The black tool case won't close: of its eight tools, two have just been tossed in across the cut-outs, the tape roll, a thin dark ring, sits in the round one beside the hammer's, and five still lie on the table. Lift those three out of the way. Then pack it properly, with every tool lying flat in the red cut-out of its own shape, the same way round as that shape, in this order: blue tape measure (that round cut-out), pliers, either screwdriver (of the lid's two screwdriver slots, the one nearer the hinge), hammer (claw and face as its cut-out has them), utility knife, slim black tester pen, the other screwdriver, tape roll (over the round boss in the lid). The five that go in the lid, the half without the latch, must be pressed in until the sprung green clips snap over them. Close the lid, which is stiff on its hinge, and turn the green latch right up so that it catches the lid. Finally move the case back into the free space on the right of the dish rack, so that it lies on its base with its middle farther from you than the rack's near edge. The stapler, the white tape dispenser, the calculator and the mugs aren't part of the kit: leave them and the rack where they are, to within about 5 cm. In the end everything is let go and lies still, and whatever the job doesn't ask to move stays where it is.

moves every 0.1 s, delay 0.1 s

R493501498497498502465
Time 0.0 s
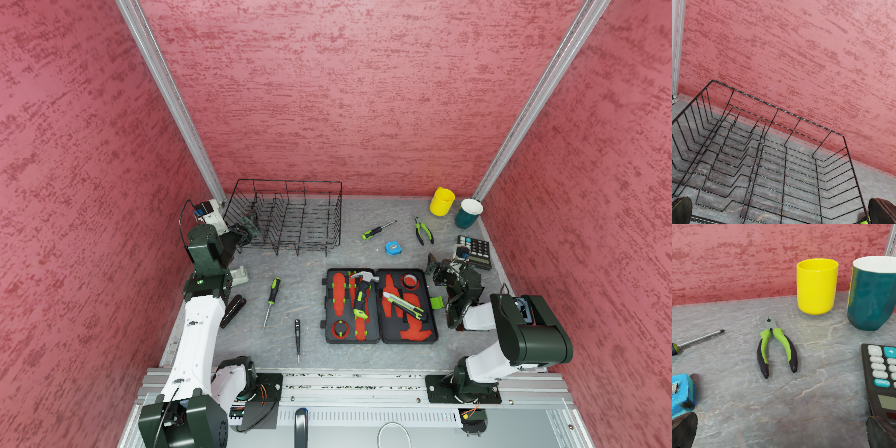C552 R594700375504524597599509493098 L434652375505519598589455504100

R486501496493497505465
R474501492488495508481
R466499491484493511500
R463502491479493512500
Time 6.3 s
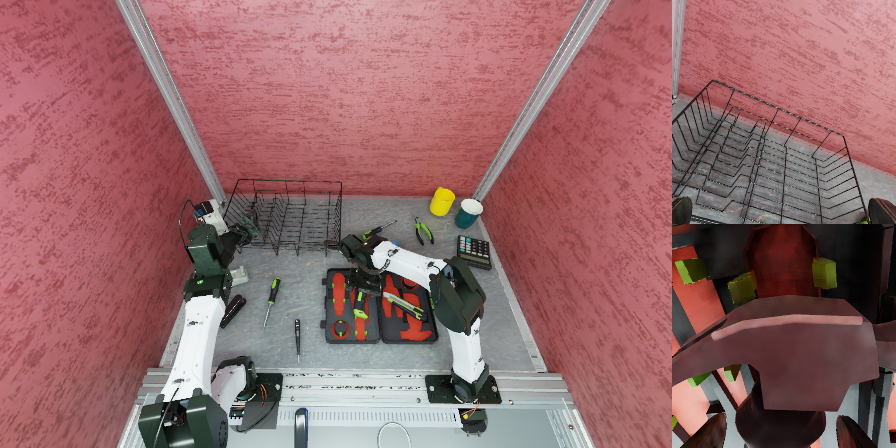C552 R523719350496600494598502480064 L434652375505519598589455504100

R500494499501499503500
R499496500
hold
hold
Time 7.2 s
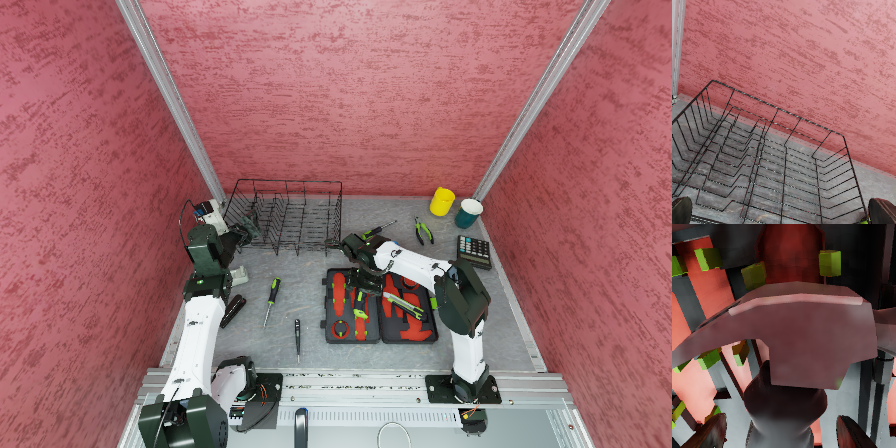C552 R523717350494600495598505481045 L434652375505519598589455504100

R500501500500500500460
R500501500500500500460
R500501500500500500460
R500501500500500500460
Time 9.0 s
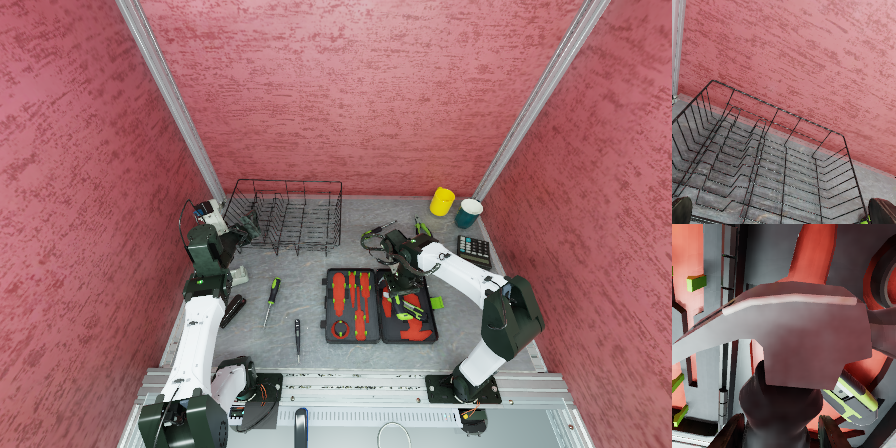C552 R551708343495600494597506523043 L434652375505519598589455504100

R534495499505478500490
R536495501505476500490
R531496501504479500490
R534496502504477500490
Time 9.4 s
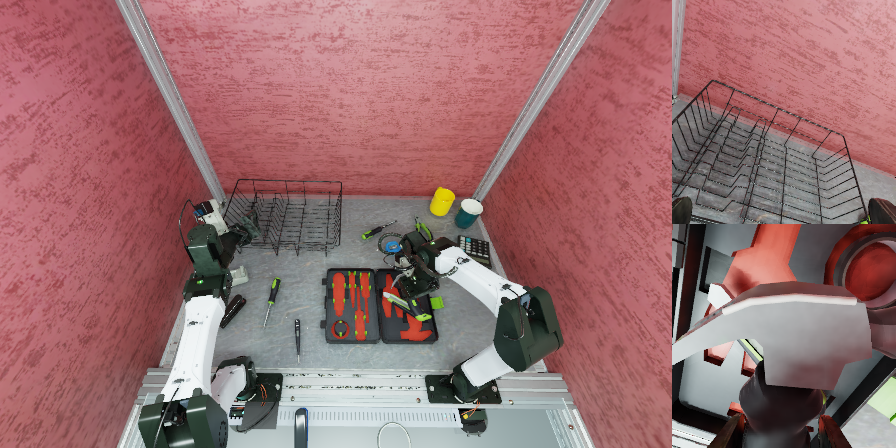C552 R560708342496600495592506538043 L434652375505519598589455504100

R536496503504475500490
R528497502503479500490
R531497503504477499490
R533498505504474499490
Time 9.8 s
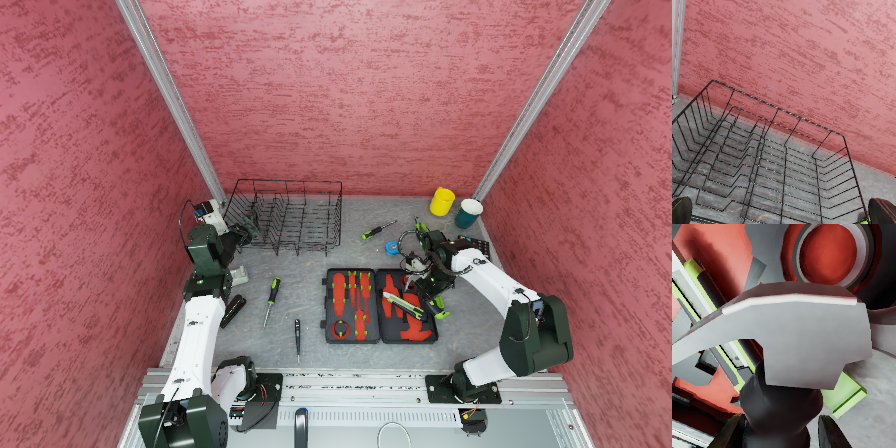C552 R572708343498600496582504557043 L434652375505519598589455504100

R525498504503479500490
R530498507503478500490
R531499509503475500490
R537501512503471499490
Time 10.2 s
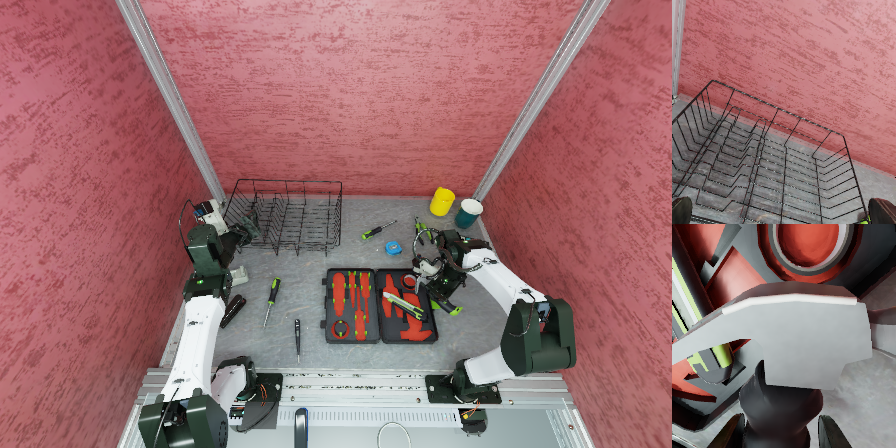C552 R582708344499600497569503572043 L434652375505519598589455504100

R541502515502470499490
R539504518502467498490
R539504523502467498490
R538502527503467498490
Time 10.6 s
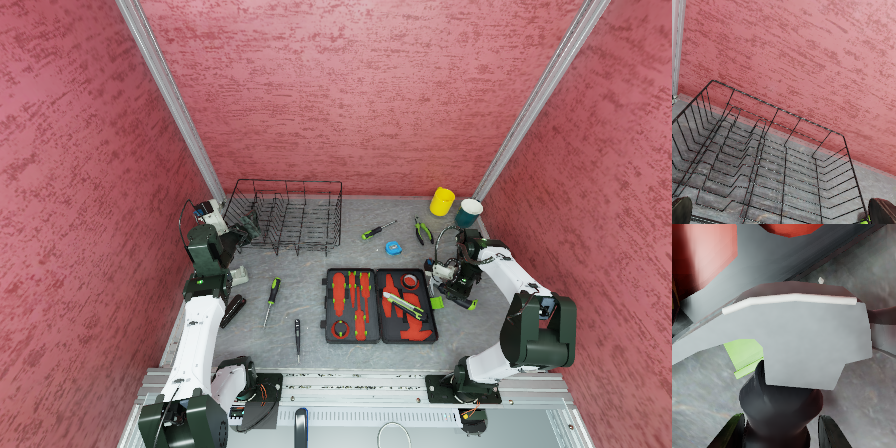C552 R593710345500600497552503585043 L434652375505519598589455504100

R535500527503469498490
R527500521503475499490
R522499517502478499490
R519499514501482499490
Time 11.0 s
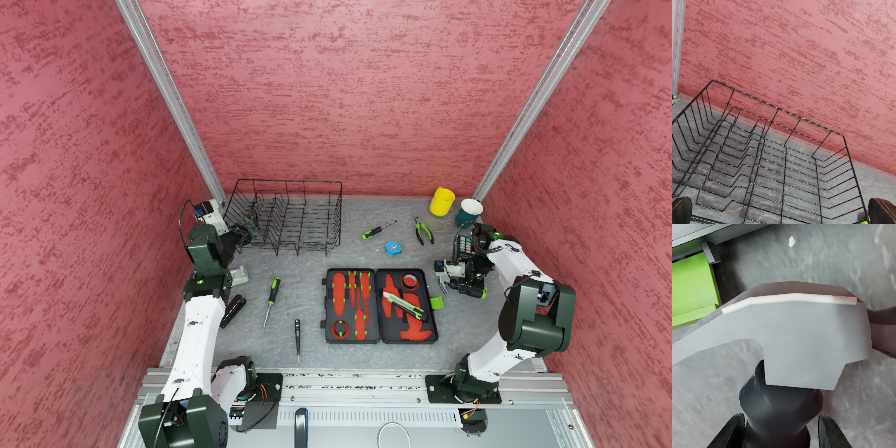C552 R604712351501600499526501596043 L434652375505519598589455504100

R518499514501484499490
R516499512501487499490
R514498510501490499490
R511497508500492499490
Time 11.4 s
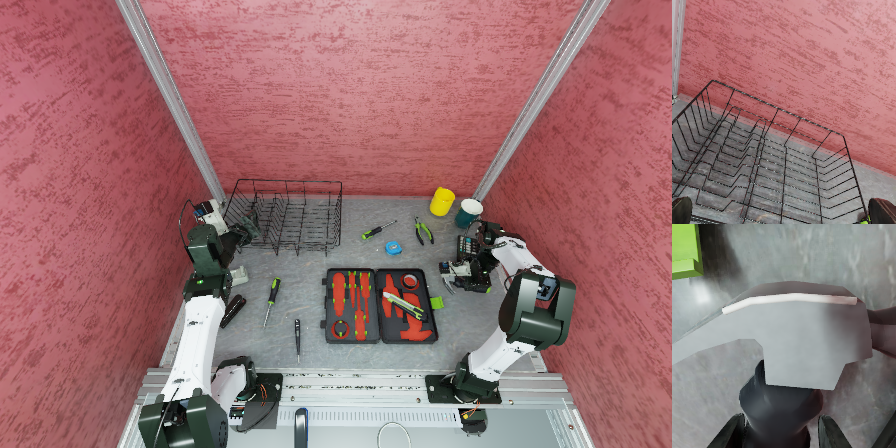C552 R608713353502600499513501599043 L434652375505519598589455504100

R510497508500493499490
R510498508500494499490
R511498507500494499490
R511498506500495499490
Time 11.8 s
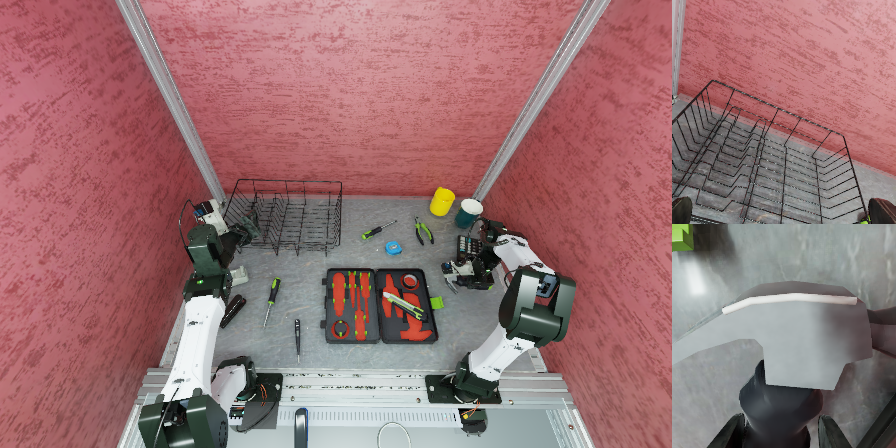C552 R610713355502600499507500600043 L434652375505519598589455504100

R508498505500496499490
R506497504
R504497504
R504497504
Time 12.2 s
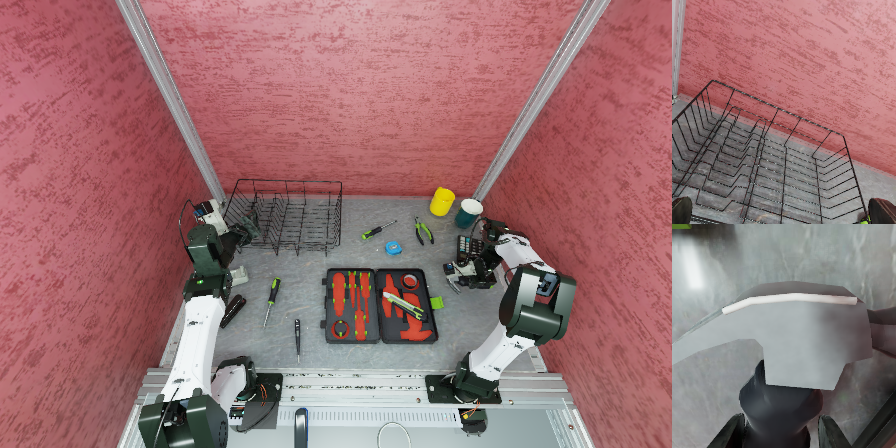C552 R612713355502600499503500600043 L434652375505519598589455504100

R504497504
R504497504
R503498502
R502499500
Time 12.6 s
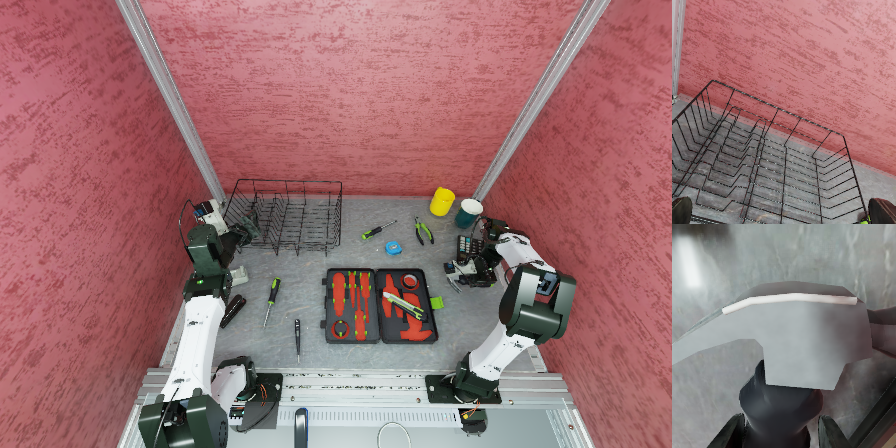C552 R612713356503600500503500600043 L434652375505519598589455504100

hold
hold
hold
hold
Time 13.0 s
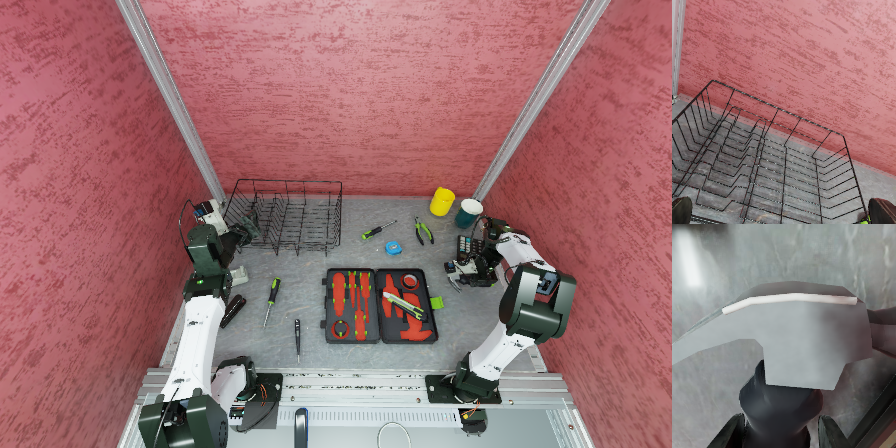C552 R613713356503600500503500600043 L434652375505519598589455504100

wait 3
R499509500499500500490
R499519500498500499490
R499530500497500498490
R499537500496500497490
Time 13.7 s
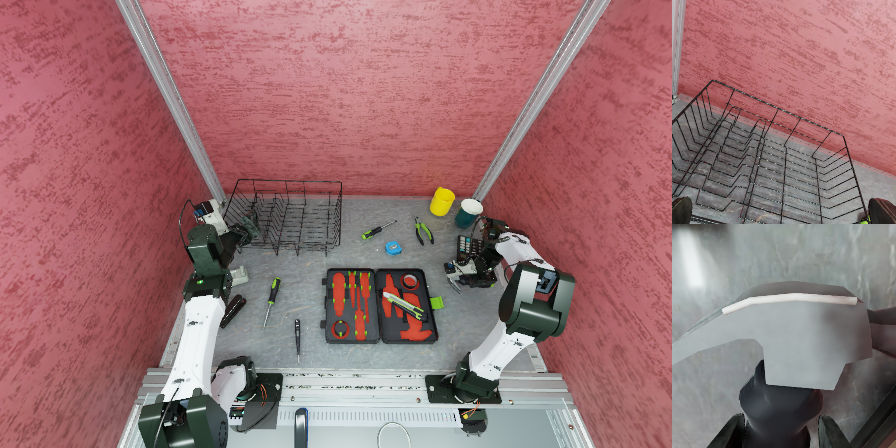C552 R613715356503600498503501600043 L434652375505519598589455504100

R498534498497500497490
R498528499
R497517500
R497510501
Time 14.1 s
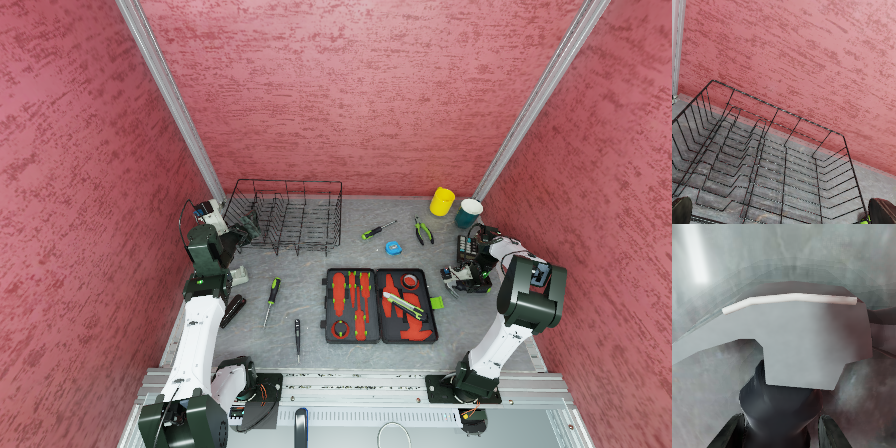C552 R614724356505600495503505600043 L434652375505519598589455504100

R496507500
R495506498
R494506497499500500520
R494506496499500500520
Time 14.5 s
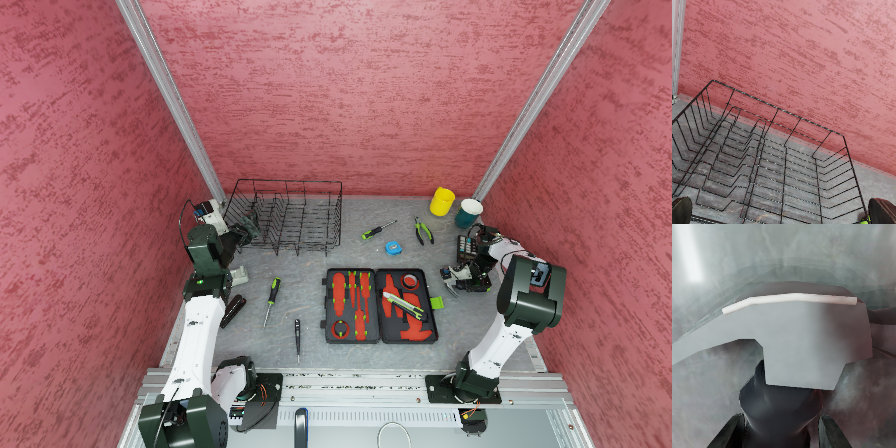C552 R614725357505600497503503600043 L434652375505519598589455504100

R495505496499500500518
R497504496
R498502497
hold
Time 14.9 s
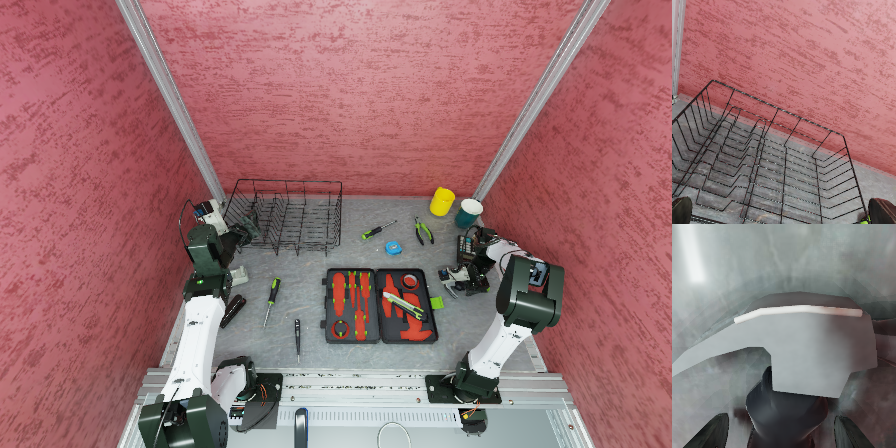C552 R613726356506600496503504600062 L434652375505519598589455504100

R499488500502500500500
R500475500504500499500
R499456500504500499500
R499440500504501499500
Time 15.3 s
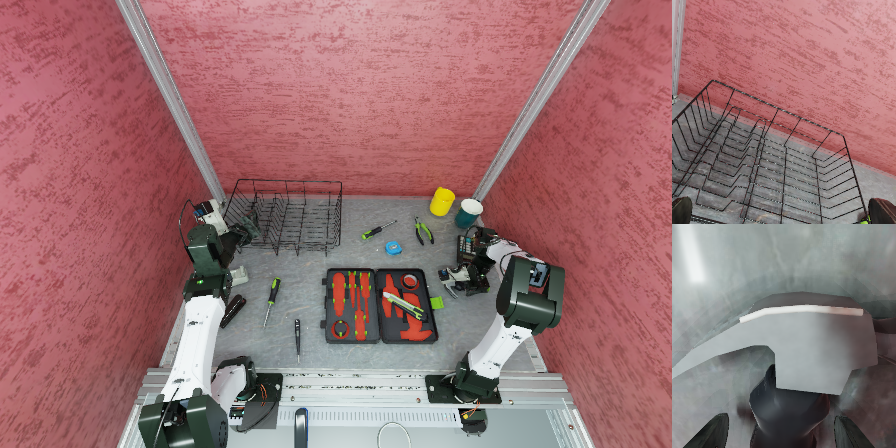C552 R613723355506600497503503600062 L434652375505519598589455504100

R486445497503504500494
R472458490502508501494
R465474483499509502500
R461486480498512503500
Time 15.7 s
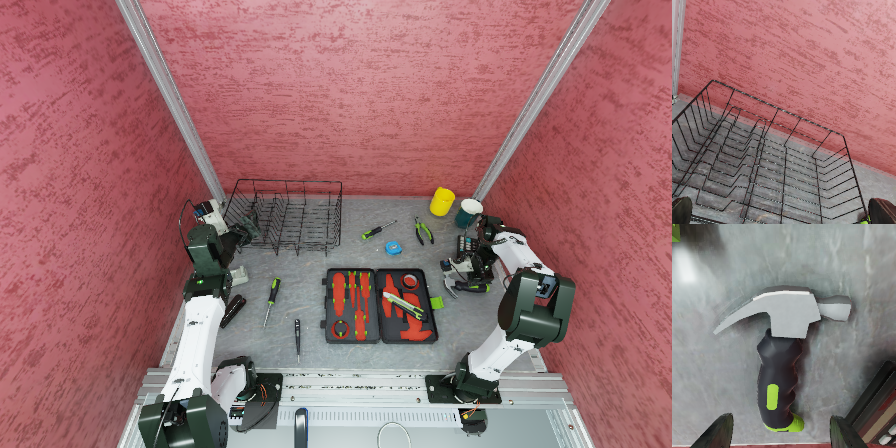C552 R606708356508600502506497600057 L434652375505519598589455504100

R461494479498515503500
R458498479499516503500
R470497486500513502500
R470496488501514502500
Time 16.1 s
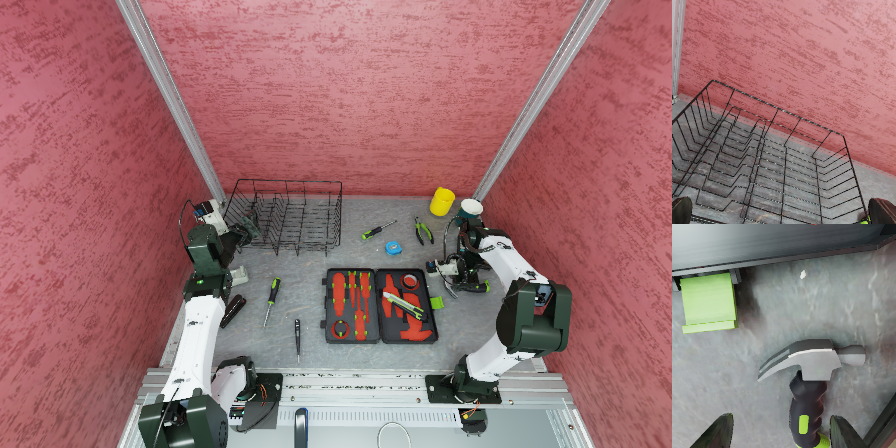C552 R594708351507600499516500599056 L434652375505519598589455504100

R468497488502516503500
R460498485502517503500
R469497490502513503500
R469496492502514503500
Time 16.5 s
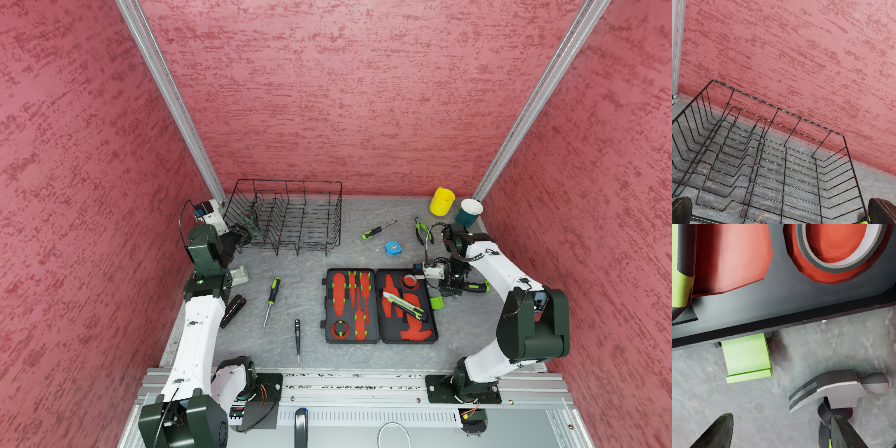C552 R583708347506600499527500596056 L434652375505519598589455504100

R467497491502516504500
R459498488502517504500
R468497491502513504500
R470497493502514504500
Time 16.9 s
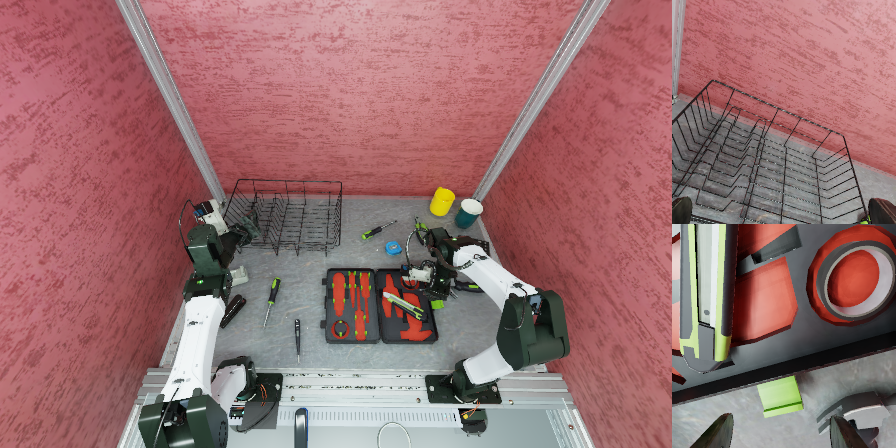C552 R572709344505600498537500593056 L434652375505519598589455504100

R472497493502514504500
R470497493502514503500
R471497493502512503500
R477497496502511504500
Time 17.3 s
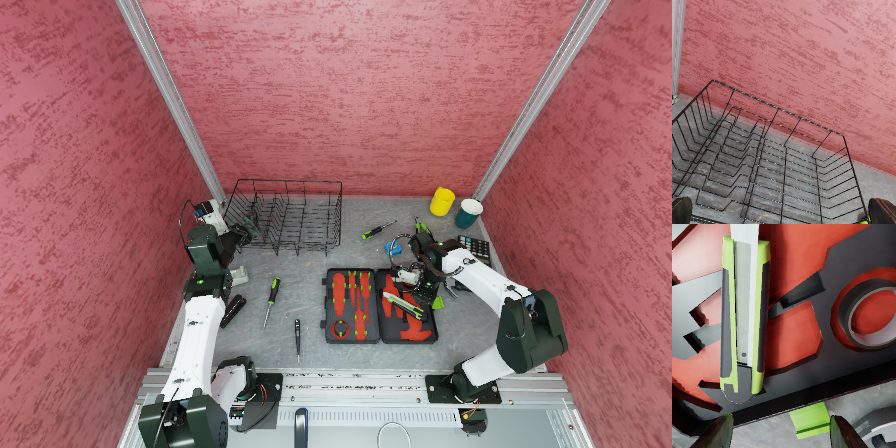C552 R564709341505600498546500589056 L434652375505519598589455504100

R486497499502509504500
R488497500501507503500
R487497499501506503500
R486497499501505503500
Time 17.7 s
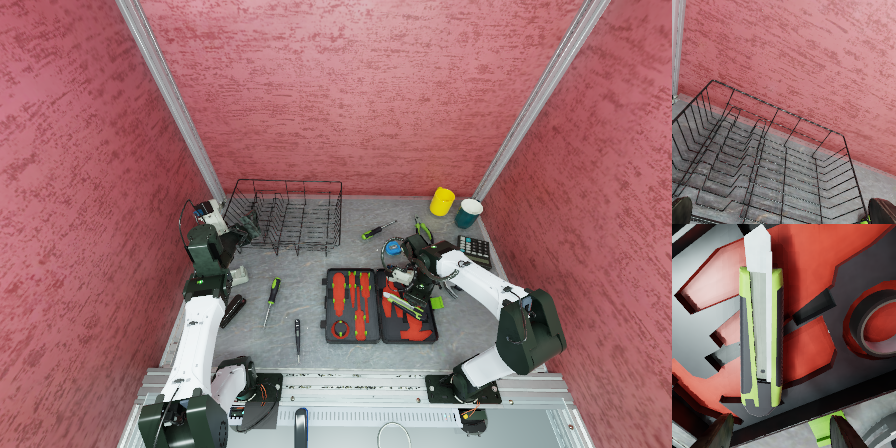C552 R561709341504600498552499585056 L434652375505519598589455504100

R486497499501504503500
R487497500501504503500
R487497500501504503500
R488497501501504503500
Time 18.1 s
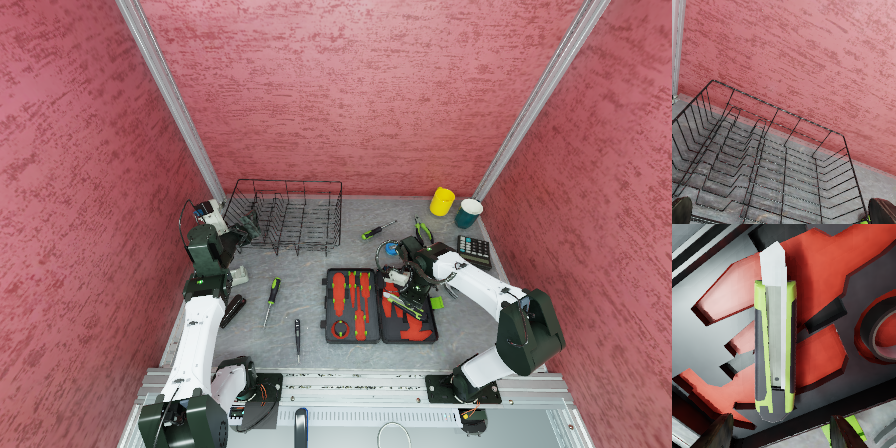C552 R558709339504600498555499584056 L434652375505519598589455504100

R490498502501503503500
R492498503501502503500
R494497504501501503500
R494497504501500503500
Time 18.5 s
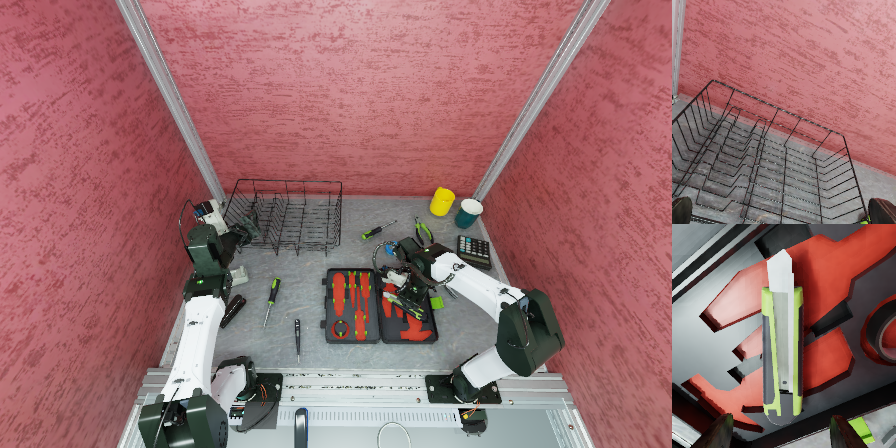C552 R557709339504600498557499582056 L434652375505519598589455504100

R494497504501500503500
R495497504
R496497504
R497498504
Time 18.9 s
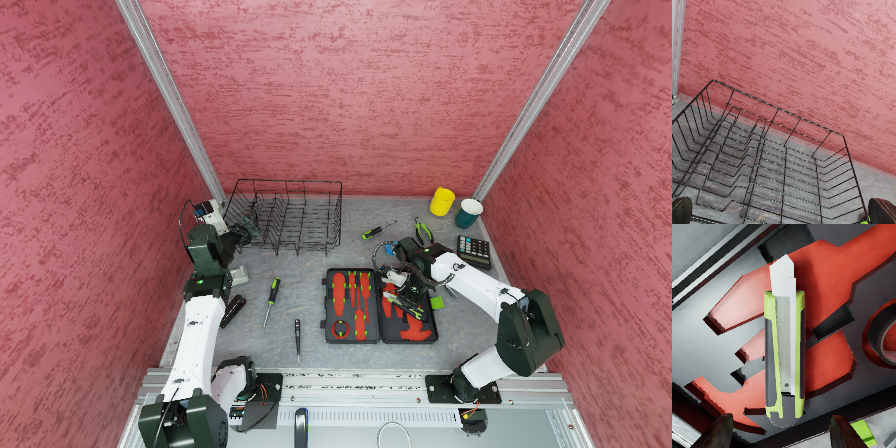C552 R556709339502600499557500582056 L434652375505519598589455504100

R498499503
hold
hold
hold
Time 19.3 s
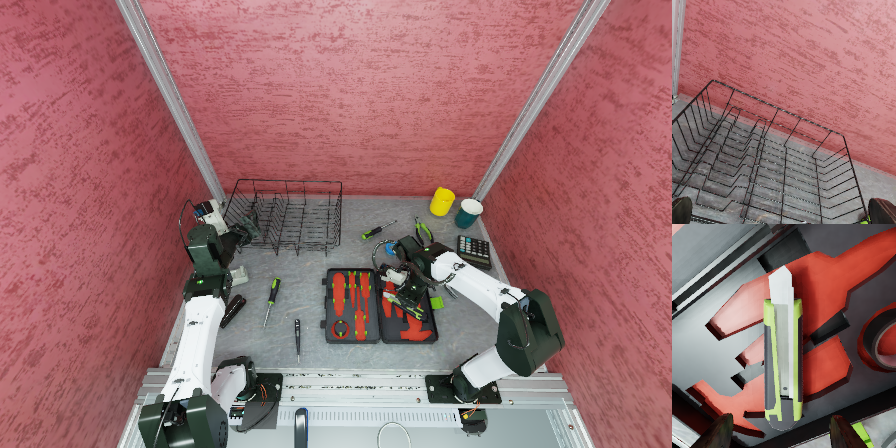C552 R555709340501600499557500582056 L434652375505519598589455504100

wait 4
R500510500501500499500
R500519501501500498500
R500519499
R502523497500500497500
R503522498501500497500
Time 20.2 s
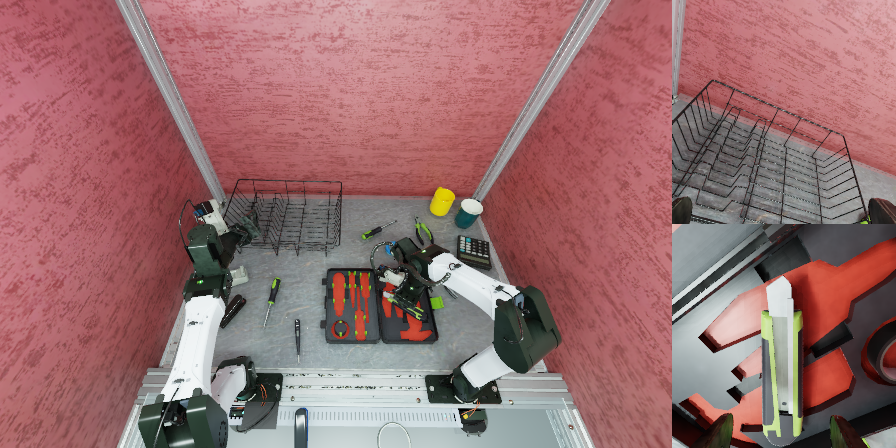C552 R554713340500600500557500582056 L434652375505519598589455504100

R503522498501500497500
R504521498501501497500
R503516498501501497500
R504514498
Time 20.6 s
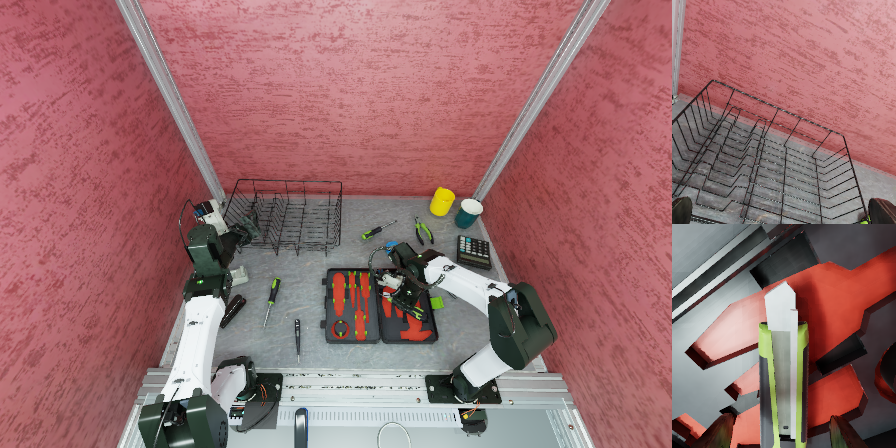C552 R554718340501600501557499582056 L434652375505519598589455504100

R505513498
R506515497
R507515497
R507514497
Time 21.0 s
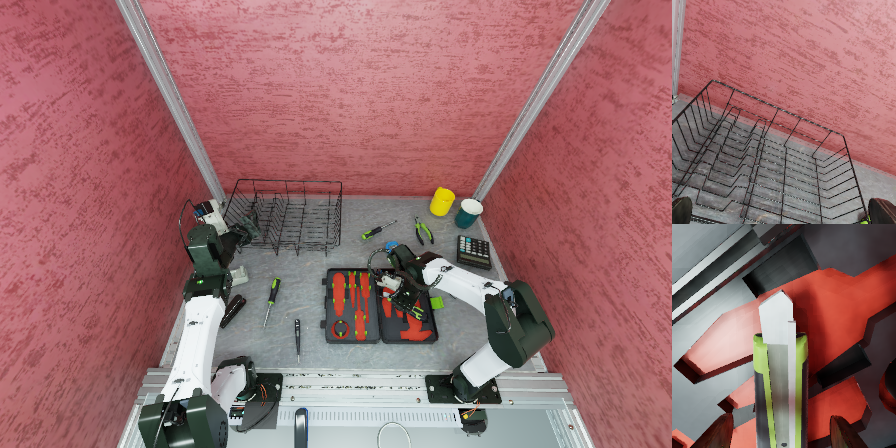C552 R554720341501600501557498582056 L434652375505519598589455504100

R507510497
R507507497
R507506496
R507506495
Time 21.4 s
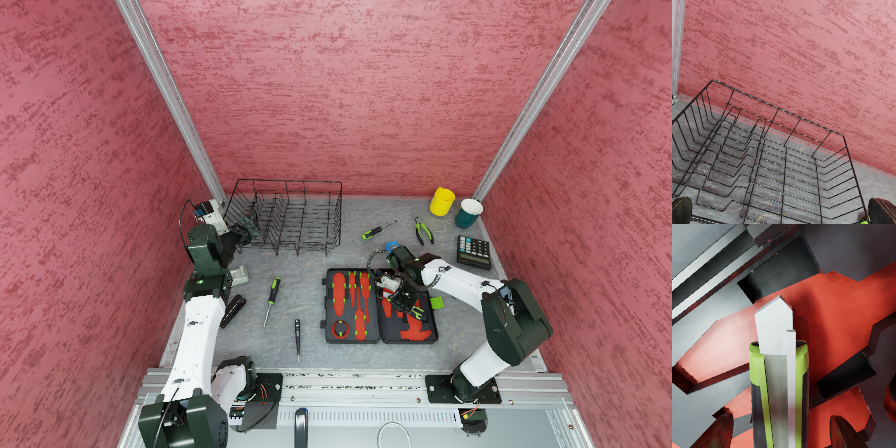C552 R553721341501600502557498582056 L434652375505519598589455504100

R507506495499501497500
R507505496
R504502498
R502501499
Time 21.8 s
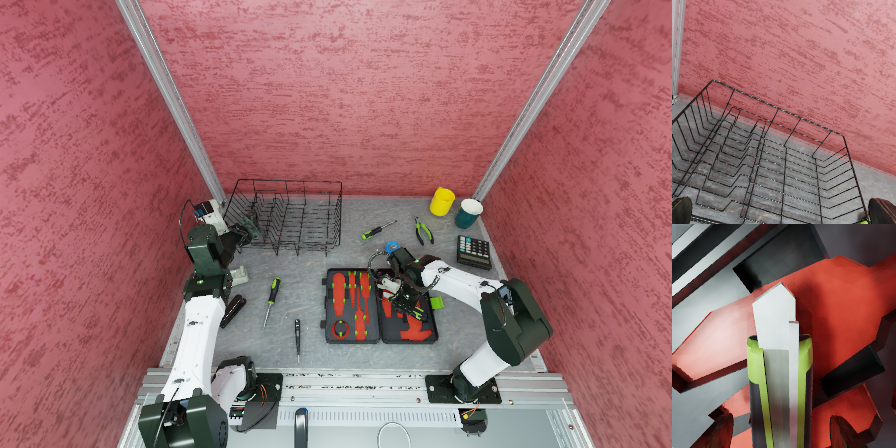C552 R555723340503600501557497582056 L434652375505519598589455504100

hold
hold
hold
R500500499500500500460
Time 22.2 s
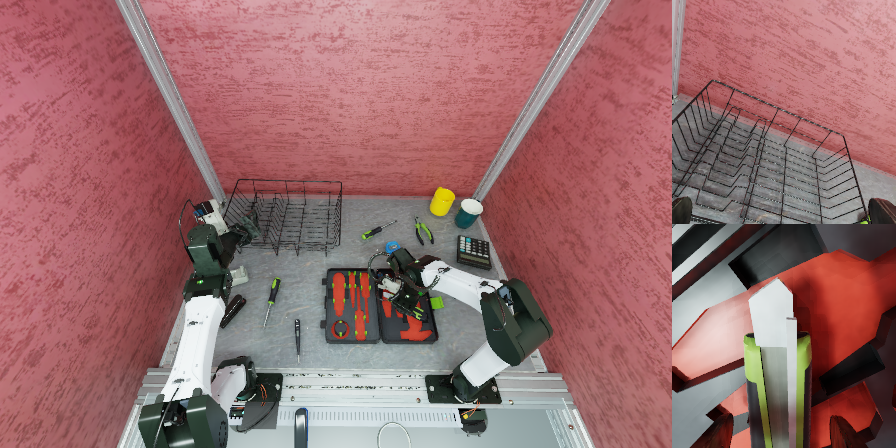C552 R555723340504600501557497582056 L434652375505519598589455504100

R500500499500500500460
R500500500500500500463
R500500500500500500466
R500500500500500500466
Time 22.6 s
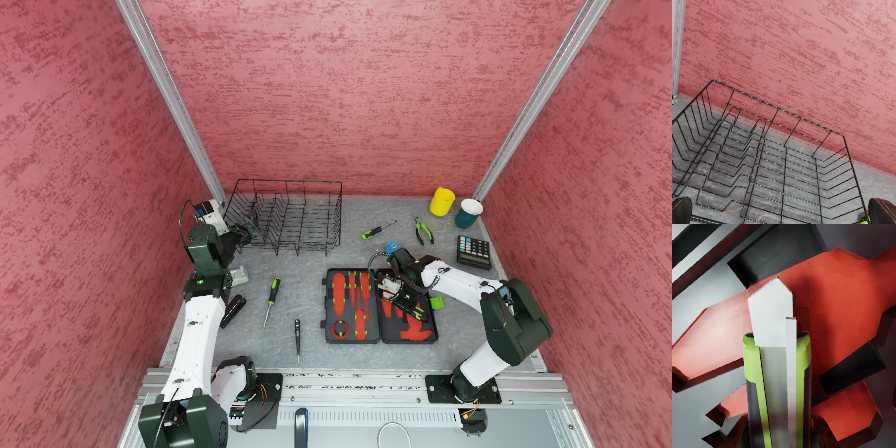C552 R555723340504600501558497582034 L434652375505519598589455504100

R500500500500499500466
R500485500
R500471500
R507454498500498500490
R513439499501496501490
R526449494501492502490
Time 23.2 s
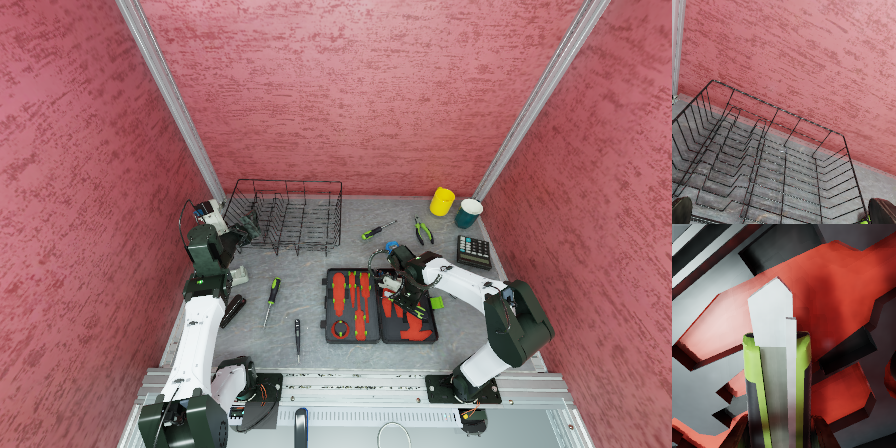C552 R556715340504600500557497582034 L434652375505519598589455504100

R538466488499488501490
R545483482497485499490
R531492483496486499490
R530494484497485500490
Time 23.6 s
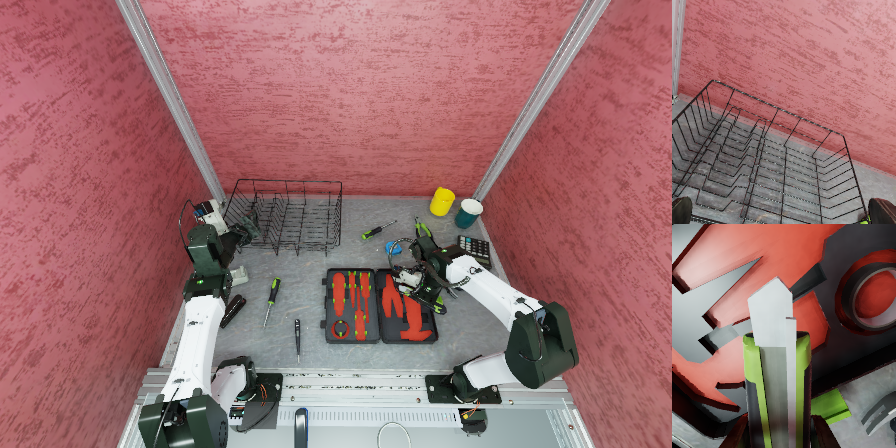C552 R569707338505600500552497585034 L434652375505519598589455504100

R532494487498483501490
R540495485499483501490
R529494488500485501490
R527494487500483502490
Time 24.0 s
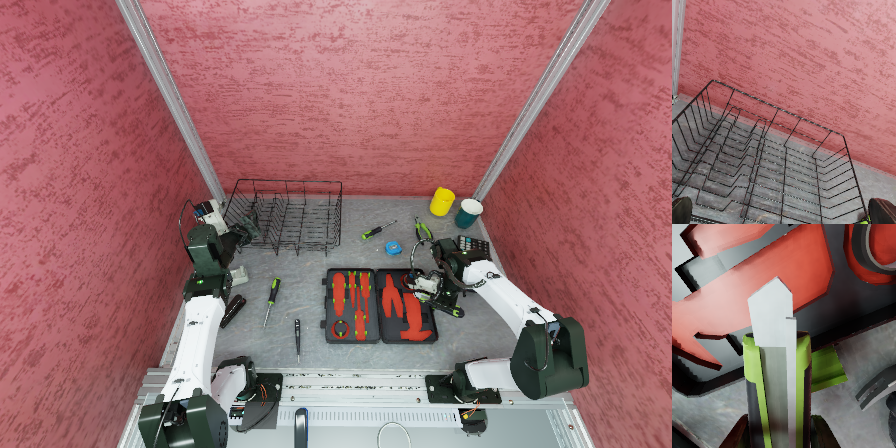C552 R581707334505600499544499590034 L434652375505519598589455504100

R530495488499482502490
R538496486499482502490
R527495488499484502490
R526497488500482503490
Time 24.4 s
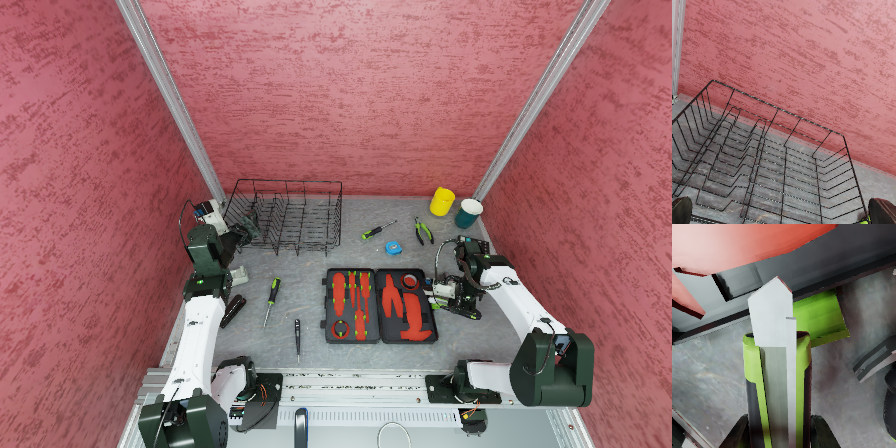C552 R591707331505600498536500593034 L434652375505519598589455504100

R528498487500481503490
R536500485500481503490
R531511488501481502490
R524520492501481502490
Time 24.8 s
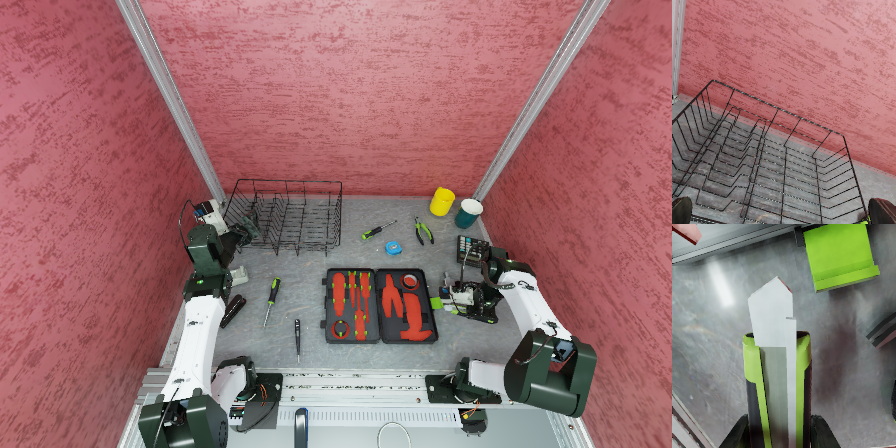C552 R602708326504600497526502596034 L434652375505519598589455504100

R515521496502484502490
R508521502503488502490
R503521506504491502490
R500521506503493502490
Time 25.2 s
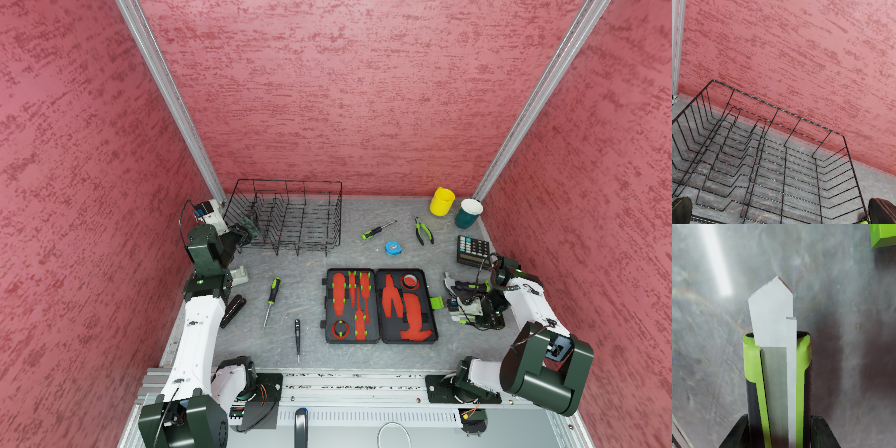C552 R607716323504600496515503599034 L434652375505519598589455504100

R500518506503496502490
R501510506503497501490
R500507506503498501490
R499507505503498501490
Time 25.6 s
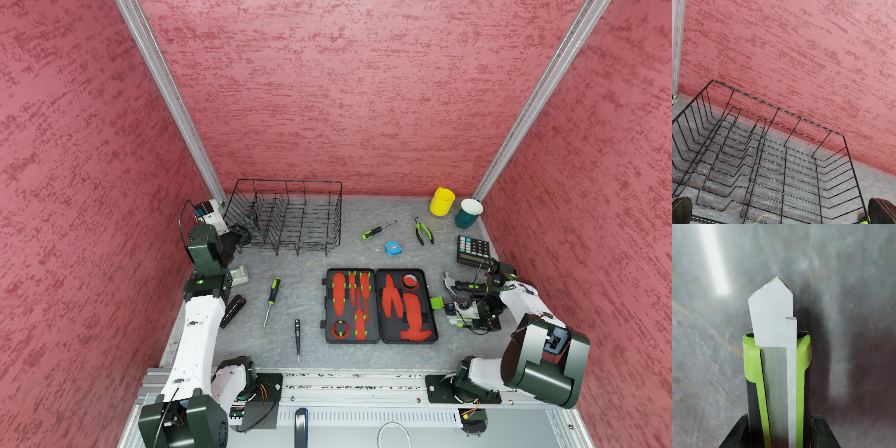C552 R608722323504600497512502599034 L434652375505519598589455504100

R499508503502498502490
R498509502
R498508502
R498508502
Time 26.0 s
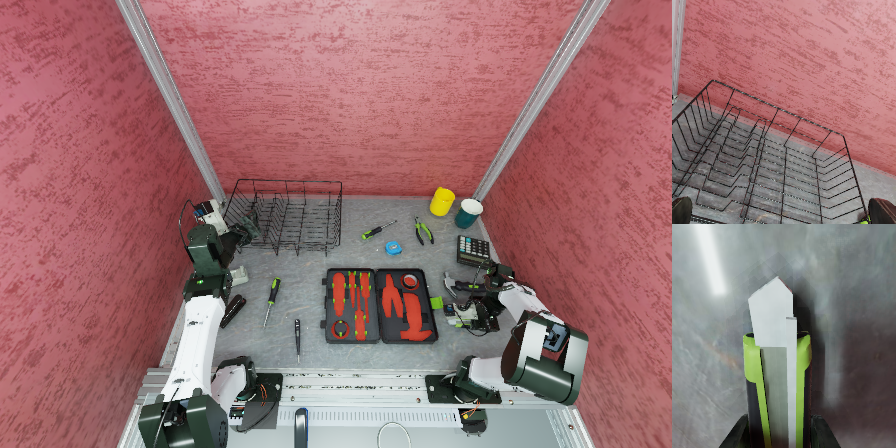C552 R608725324504600498512502599034 L434652375505519598589455504100

R498506502
R498503502
R498502502
R498502501
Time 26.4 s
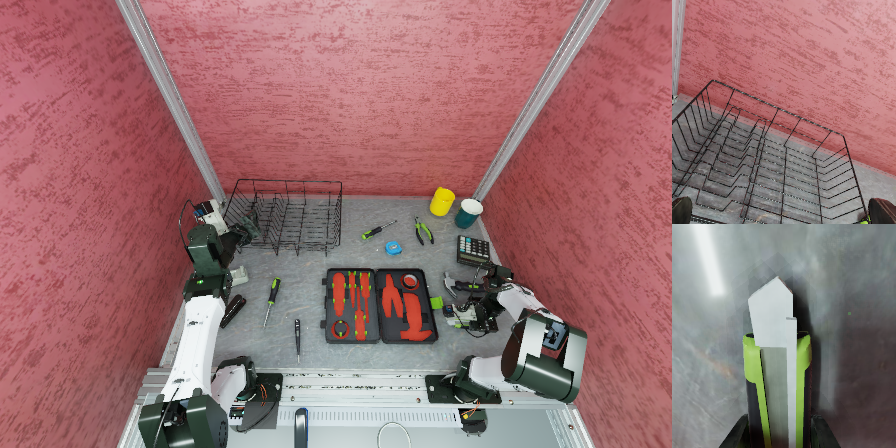C552 R608726324504600498511501599034 L434652375505519598589455504100

R499502501
R499502501
hold
hold
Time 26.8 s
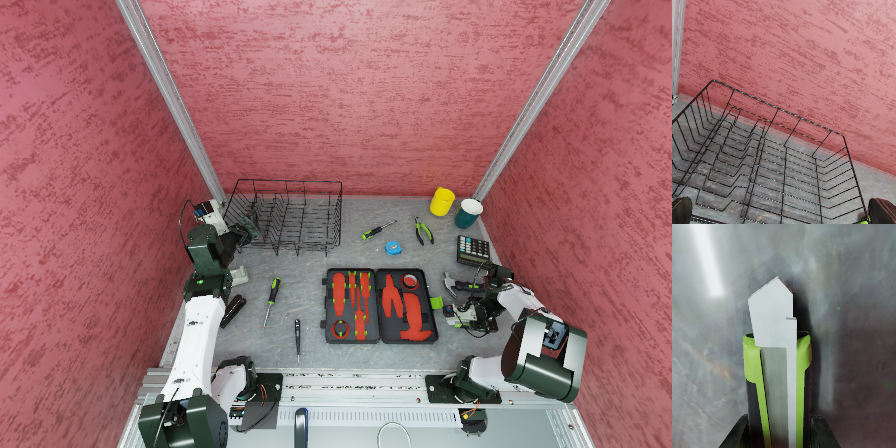C552 R608726324503600499511501599034 L434652375505519598589455504100

hold
R499501500500500501520
R499501500500500501520
R499501500500500501518
hold
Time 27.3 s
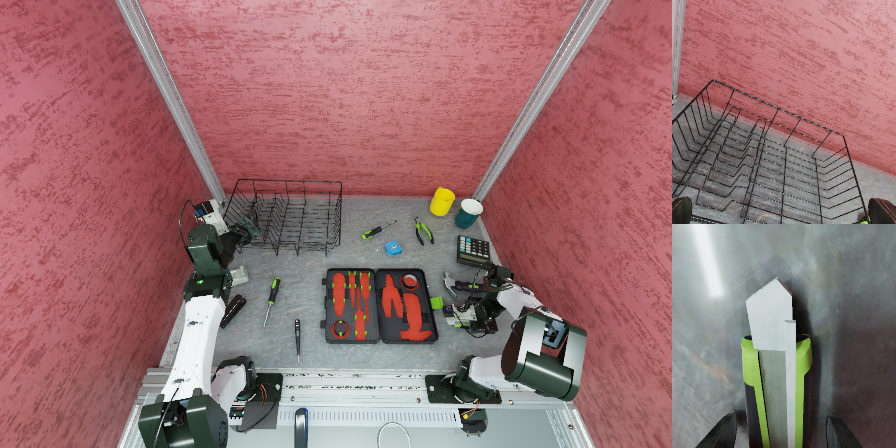C552 R608727324503600499511501599052 L434652375505519598589455504100

R499498500
R499498500
R500487500503500498500
R501476500507500496500
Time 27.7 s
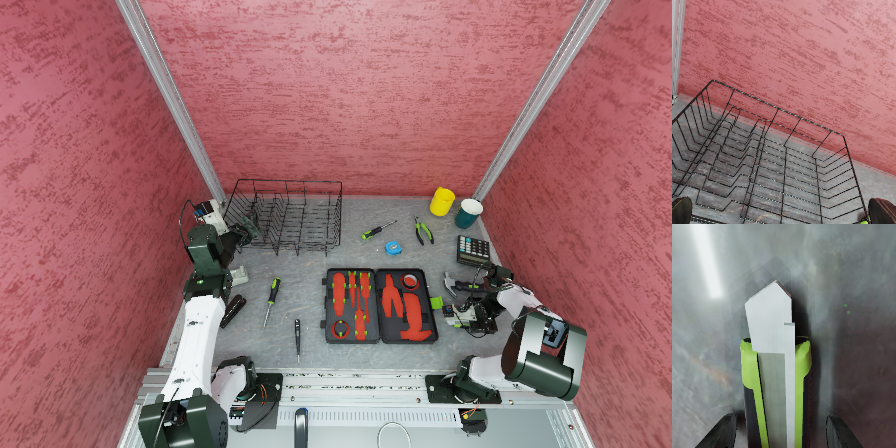C552 R607727324502600499511501599052 L434652375505519598589455504100

R501459500507500496500
R500448500505500497500
R490449507501506499519
R480455513499512502519
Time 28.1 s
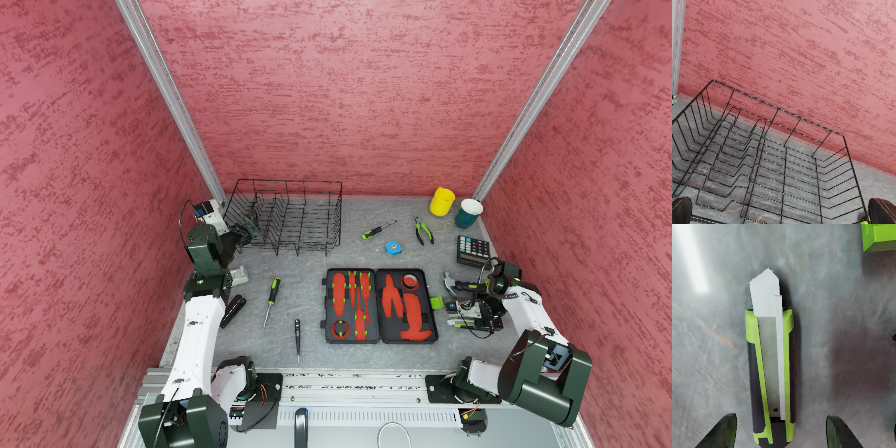C552 R608713326506599508511491599061 L434652375505519598589455504100

R469474517497519503510
R465488519496525504500
R474498513496523503500
R477499516497525502500
